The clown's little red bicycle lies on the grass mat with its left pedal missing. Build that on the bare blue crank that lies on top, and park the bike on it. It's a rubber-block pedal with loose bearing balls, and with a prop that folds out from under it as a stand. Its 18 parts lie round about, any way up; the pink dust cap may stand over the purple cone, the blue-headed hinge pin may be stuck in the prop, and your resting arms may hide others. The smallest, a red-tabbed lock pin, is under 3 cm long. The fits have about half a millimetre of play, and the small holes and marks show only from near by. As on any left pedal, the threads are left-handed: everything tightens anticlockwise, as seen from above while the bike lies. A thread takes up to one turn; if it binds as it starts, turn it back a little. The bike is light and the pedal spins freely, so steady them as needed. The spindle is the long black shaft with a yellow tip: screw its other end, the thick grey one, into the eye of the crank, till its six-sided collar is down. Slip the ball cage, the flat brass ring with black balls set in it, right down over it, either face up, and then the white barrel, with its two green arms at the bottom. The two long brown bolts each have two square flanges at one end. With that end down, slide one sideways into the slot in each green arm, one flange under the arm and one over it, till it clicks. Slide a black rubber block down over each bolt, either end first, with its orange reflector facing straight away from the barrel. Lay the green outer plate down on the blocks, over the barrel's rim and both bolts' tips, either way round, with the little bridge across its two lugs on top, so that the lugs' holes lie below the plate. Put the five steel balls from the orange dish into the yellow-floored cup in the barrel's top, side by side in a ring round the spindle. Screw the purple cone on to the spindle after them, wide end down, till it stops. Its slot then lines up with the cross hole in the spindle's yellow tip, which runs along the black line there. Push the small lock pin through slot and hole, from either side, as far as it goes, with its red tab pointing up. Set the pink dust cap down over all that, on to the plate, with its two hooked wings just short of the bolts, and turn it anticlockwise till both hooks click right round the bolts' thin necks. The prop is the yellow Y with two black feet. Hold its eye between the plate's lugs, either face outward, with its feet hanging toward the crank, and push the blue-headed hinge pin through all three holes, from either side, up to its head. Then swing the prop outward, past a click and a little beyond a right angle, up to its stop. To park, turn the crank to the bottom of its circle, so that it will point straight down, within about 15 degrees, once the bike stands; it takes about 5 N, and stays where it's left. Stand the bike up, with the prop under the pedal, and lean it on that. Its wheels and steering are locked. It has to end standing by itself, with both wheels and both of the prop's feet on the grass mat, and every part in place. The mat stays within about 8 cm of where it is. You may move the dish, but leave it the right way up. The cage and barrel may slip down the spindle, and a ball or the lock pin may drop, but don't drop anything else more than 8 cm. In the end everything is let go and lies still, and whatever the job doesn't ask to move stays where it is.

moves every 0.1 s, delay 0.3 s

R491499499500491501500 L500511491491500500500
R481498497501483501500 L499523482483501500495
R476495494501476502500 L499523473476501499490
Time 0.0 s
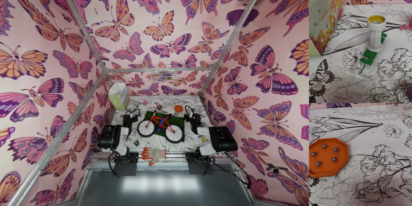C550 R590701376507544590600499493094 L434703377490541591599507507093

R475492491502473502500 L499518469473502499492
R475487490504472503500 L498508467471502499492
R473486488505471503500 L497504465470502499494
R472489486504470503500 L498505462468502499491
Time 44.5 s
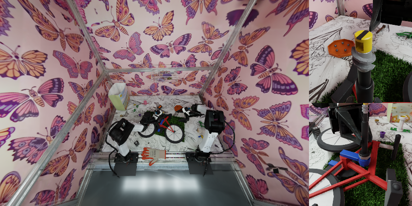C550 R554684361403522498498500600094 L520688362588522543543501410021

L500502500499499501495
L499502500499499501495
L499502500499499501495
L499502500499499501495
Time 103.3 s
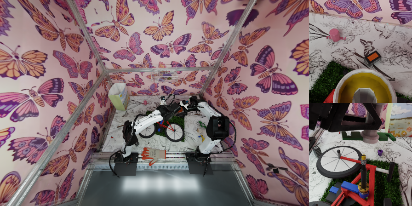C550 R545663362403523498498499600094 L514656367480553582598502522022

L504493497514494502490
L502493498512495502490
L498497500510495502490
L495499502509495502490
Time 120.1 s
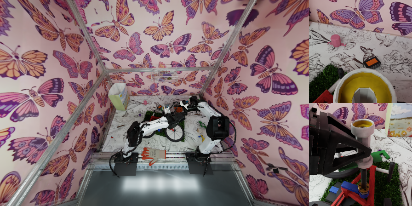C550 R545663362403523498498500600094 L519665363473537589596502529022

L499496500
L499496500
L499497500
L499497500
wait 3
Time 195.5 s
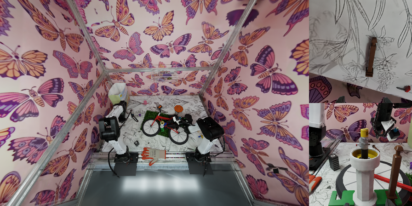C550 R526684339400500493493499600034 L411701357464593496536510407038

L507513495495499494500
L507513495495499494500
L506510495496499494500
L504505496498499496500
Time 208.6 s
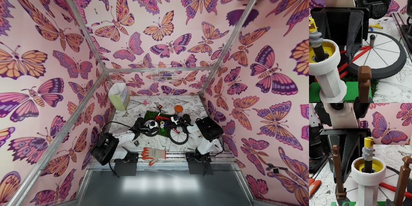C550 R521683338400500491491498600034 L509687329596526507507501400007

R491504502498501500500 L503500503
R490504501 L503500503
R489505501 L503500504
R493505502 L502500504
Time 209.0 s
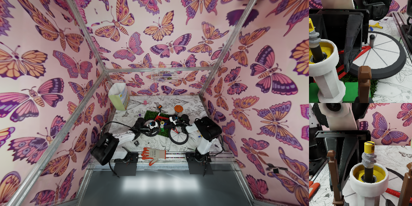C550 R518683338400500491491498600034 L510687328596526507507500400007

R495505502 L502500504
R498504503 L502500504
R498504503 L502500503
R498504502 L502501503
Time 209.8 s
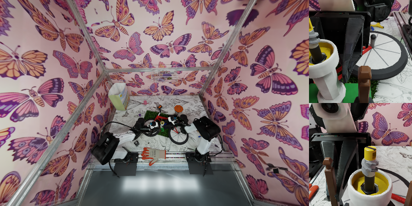C550 R515683338400500491491499600034 L511688329596527508508500400007

L501497501
L500498501
hold
hold
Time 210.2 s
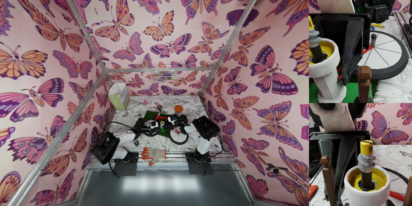C550 R515684339400500492492500600034 L511688329596527508508500400007

hold
R500500499500499500480
R500500499500499499481
R500500499500499499489
R500500500500499500494
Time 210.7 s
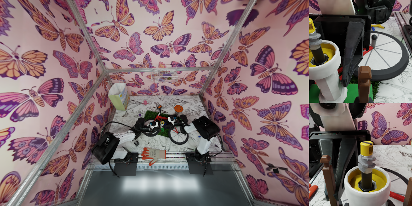C550 R515684339400500492492500600030 L511688329596527508508500400007

R501500500500500500494
R501500500500500500494
R501500500500500500504
hold
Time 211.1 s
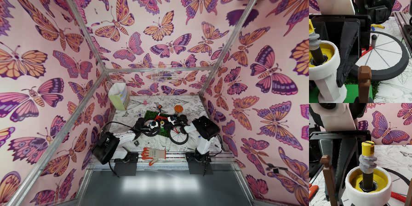C550 R515684339400500491491500600022 L511687329596527508508500400007

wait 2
L501499500499500500494
L502499500
L503499501
L504501501
L504502501
L505502501
L505502500
L504502500
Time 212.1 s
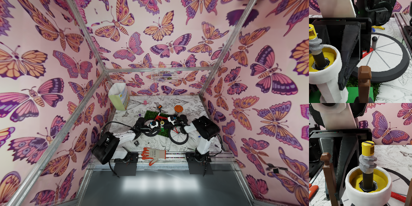C550 R515684339400500491491500600022 L511687330596526508508501400007

L504502500
L504502500
L504502500
L503501501
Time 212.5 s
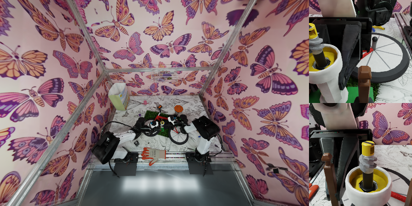C550 R515684339400500491491500600022 L511687330596526508508500400007

L499499503
L498500502
L498500502
L499500502
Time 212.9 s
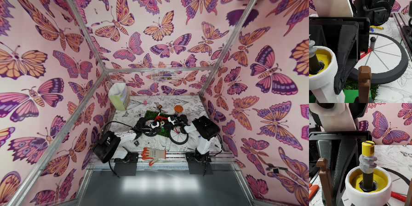C550 R515684338400500491491500600022 L513687329596527507507500400007

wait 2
L501500501
L503500501499500500494
L506499501
L508499502
L508499502
L509499502
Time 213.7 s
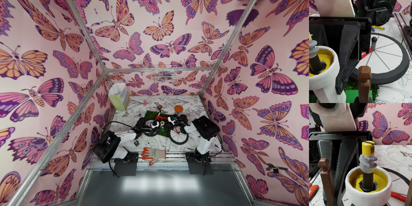C550 R515684339400500491491500600022 L513687329596527508508499400007

L510499502
L509499501
L506500501
L503499501
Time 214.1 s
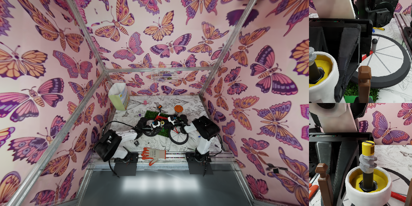C550 R515684339400500491491500600022 L515687330596527508508498400007

L503499501
L503499501
L503499501
L503499501
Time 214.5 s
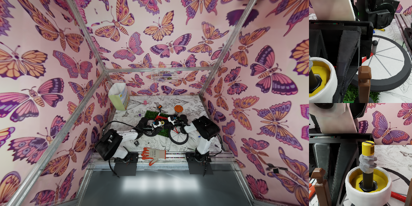C550 R515684339400500491491500600022 L516687330596527508509498400007

L503499500
L503499500
L502499500
L502499500
L502499500
L502499500
L502499500
R499500500500500500490 L502499500501501500514
R499500500500500500504 L502499500501501500509
L502499500501501500507
L498502500
L497504499
L497504499
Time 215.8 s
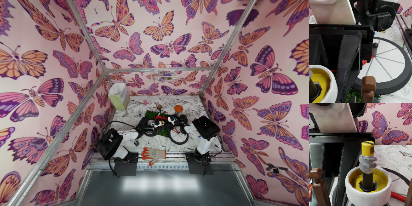C550 R515684339400500492492500600022 L518686330596526508508499400017

R500500500500499500514 L498504498
R500500500500499500512 L498504497
R500500500500499500508 L499504497
L499504497
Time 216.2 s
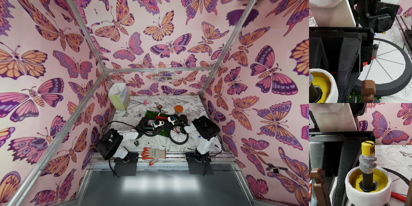C550 R515684339400500492492500600024 L518686330596526508508500400016

L499503497
L499503498
L499502498
L499502498
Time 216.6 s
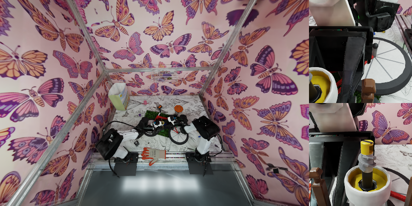C550 R515684339400500492492500600034 L518687330596526507508500400016

L499501498
hold
hold
hold
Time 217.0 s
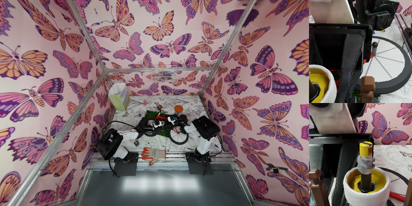C550 R515684339400500492492500600034 L518687330596527507508499400016

hold
R508501497500498499500 L493500496499502500500
R516501496499496499500 L487502492498504501500
R525501502496500497500 L476500491497504502500
R532499509494505495500 L469496492497503502500
R531490509496508494500 L466495501496499503500
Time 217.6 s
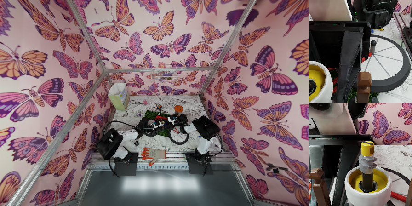C550 R515684338400501490490501600034 L517688329596528506507498400016

R527484506497509494500 L467497508494496505500
R521485500497507495500 L476499521493493507500
R517490499496506495500 L486494532494490507500
R515493499496506495500 L493487541496488507500
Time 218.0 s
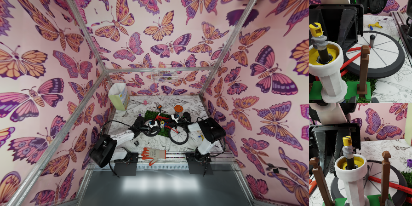C550 R524682343400504497497504600034 L507686330595529507508497400016

R511496499497505496500 L496492535497489506500
R512492499499506496500 L498498539496488507500
R513490499500506496500 L501501543495487508500
R516486499501507496500 L503498551494486509500
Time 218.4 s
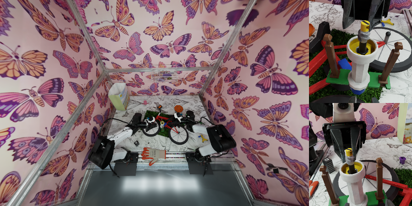C550 R529677342400507502502507600034 L503683338593534514517494402016

R516485497501507496500 L503497555495484510500
R516486494500507495500 L502498554494484510500
R516489492499507495500 L502502552493484510500
R516490490499507495500 L501506551493484511500
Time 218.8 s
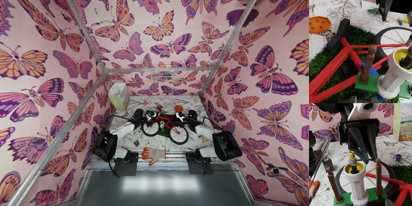C550 R533673341401510506507507599034 L504682349589541521526492404016

R516492489499507495500 L500508551493483511500
R515493487499507495500 L498508551494483511500
R515491485500507495500 L497509551494483511500
R516490483501507495500 L497510551494483512500
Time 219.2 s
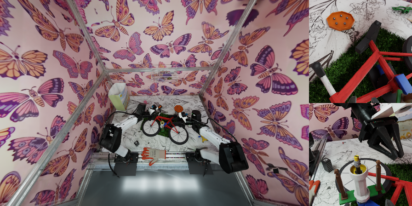C550 R537668338402513512513507599034 L506681365581550530539492408016

R516489482502507495500 L497512550494483512500
R515492481501506495500 L497514549495483512500
R513495479501506495500 L496516548495483511500
R513497479500506495500 L496517549496483511500
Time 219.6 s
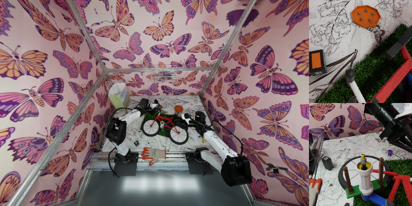C550 R542664333403517518519505598034 L506683380571559539552493415016

R510498483500505496500 L495514539497486509500
R510499481500505496500 L497520535498488507518
R510499478500505496500 L499528532499489506518
R511499476501505495500 L501532535500490505510
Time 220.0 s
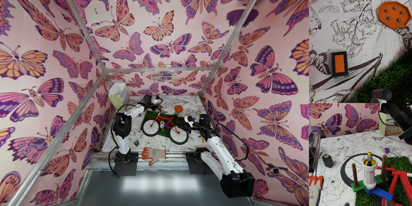C550 R545661327405519524525502597034 L507686394560566545563496422016

R508500481501504496500 L501526528500492504500
R504501488500502497500 L501521521502493502522
R502505495 L501515515503495500522
R502503499 L501515513504496499513
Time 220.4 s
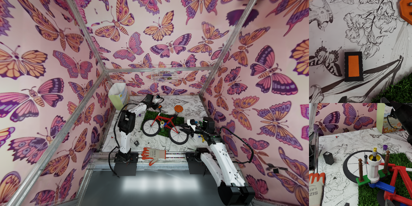C550 R548659320407521528529499596034 L506695402552571547569498427033

R502501500 L500521510502496500500
L499526507500496501500
L499523507500496501500
L499519507500497500500
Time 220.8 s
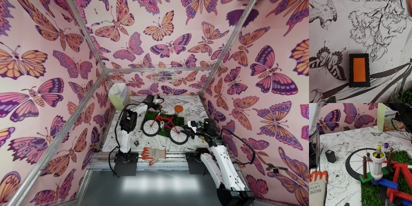C550 R548660318407523528529501596034 L507699404551571549570500429055

L500517507501497500500
L500517506500497500500
L500519505
L499517505500497500500
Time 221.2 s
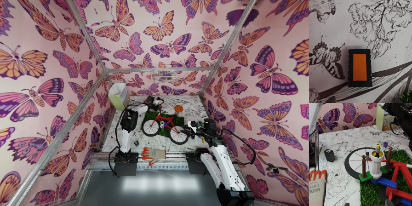C550 R549660318407523529530500595034 L507703404550571549570500429055

L499514505500497500500
L499511505500497500500
L499509505500497500500
L499509505500497501500
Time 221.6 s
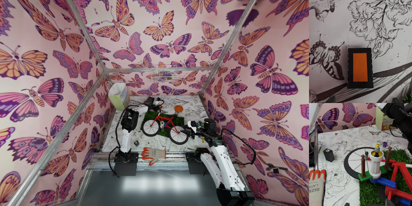C550 R549660318407524530530500595034 L507706405550571549571500429055

L499510505500497501500
L499509504
L499505503
L500500502
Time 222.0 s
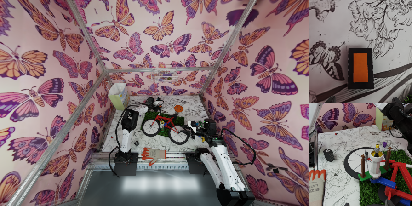C550 R549660318407524530530499595034 L507707405550571550571500429055

L501498502
L501498501
hold
hold
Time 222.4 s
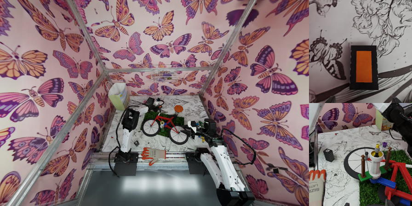C550 R549660318407524530530499595034 L506709406548572551572500431055

hold
L505505506
L510512511
L514516514
L514516513
L511511511
L509504512
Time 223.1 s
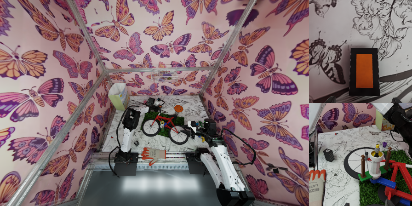C550 R549660318407524530530499595034 L508712407548572551572500431055

L508501512
L507500511
L507501509
L506502508
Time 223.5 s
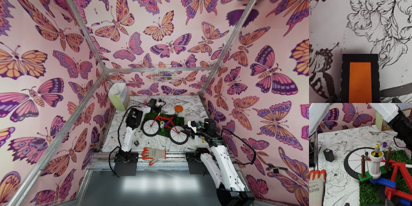C550 R549660318407524530530499595034 L511718409548573549572500431055

L506503508
L506502508
L504499506
L503497505
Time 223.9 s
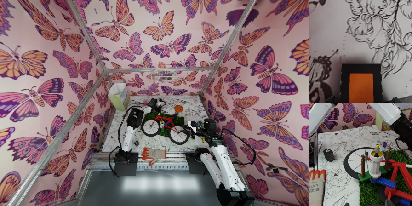C550 R549660318407524530530499595034 L513720411548572550572500431055

L502496504
L502496504
L502496504
L502496504
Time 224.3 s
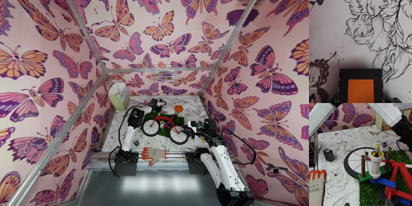C550 R549660318407524530530499595034 L514721412548572550572500431055

L501497503
hold
hold
hold
L500501500499500500460
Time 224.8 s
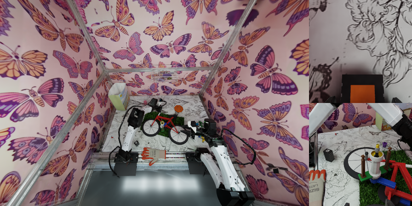C550 R549660318407524530530499595034 L514719413549571551572500431055

L500500500499500500460
L500500500499500500462
L499500499499500500466
L499500499499500500466
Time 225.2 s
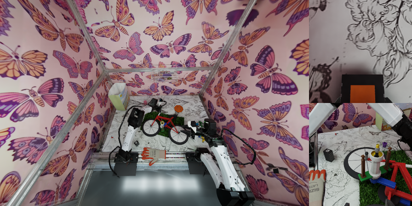C550 R549660318407524530530499595034 L514720413548571551572500431037

L500500498499500500466
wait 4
L498496497498501502490
L497492495497502503490
L497478502502506506490
L498465509509509509490
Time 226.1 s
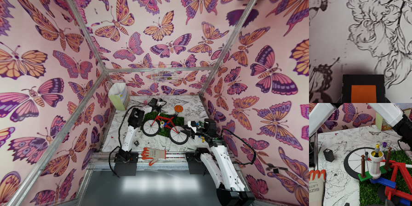C550 R549660318407524530530499595034 L514720413548571551573500431036

L503453517516513511490
L507446523521514513490
L509446520522514515490
L509450515521514517490
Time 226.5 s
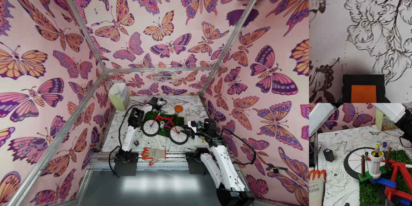C550 R549660318407524530530499595034 L514716414546574549569504428036

L511458502518514519490
L514462493516514521490
L515461485516513522490
L516454482517513522490
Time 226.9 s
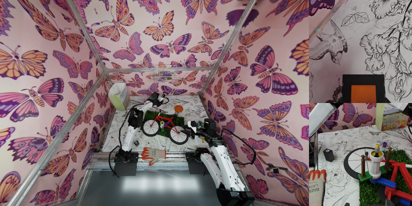C550 R549660318407524530530499595034 L517700421545569557558526423036

L514446479518513521490
L513434479519513520490
L510427478520513519490
L509426478521513519490
